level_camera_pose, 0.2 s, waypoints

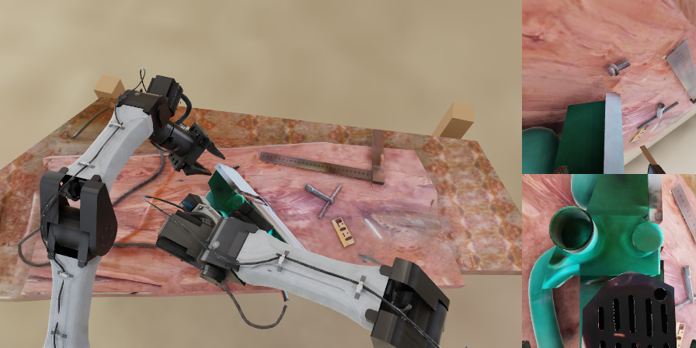R -47 748 270, 9 83 55, 67 -46 58, 92. L -111 814 462, 65 76 -8, 65 -49 58, 47. Camera 893, 0 88 47, 100 0 0
R488687317509583555567454558092 L472703365565576492565451558047

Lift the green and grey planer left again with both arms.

R491690320513583555565451558092 L474706365564576491565452559046
